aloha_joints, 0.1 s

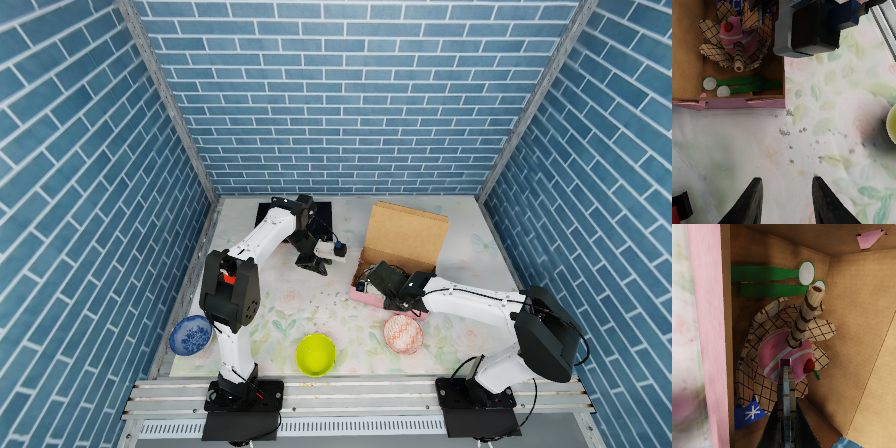R joints 50 88 53 -35 30 -37, 272 -114 94, 57 -9 -82, 81 -12 58, 9. L joints -20 109 94 -74 32 88, 307 93 159, -17 -50 -85, -95 32 0, 37. Camera -135 77 889, 64 -2 -77, -1 -100 1
[-0.353, 1.904, 1.646, -1.293, 0.558, 1.532, 0.40, 0.871, 1.527, 0.921, -0.607, 0.523, -0.642, 0.09]

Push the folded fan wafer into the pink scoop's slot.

[-0.353, 1.904, 1.646, -1.293, 0.558, 1.532, 0.40, 0.864, 1.527, 0.917, -0.604, 0.519, -0.647, 0.00]
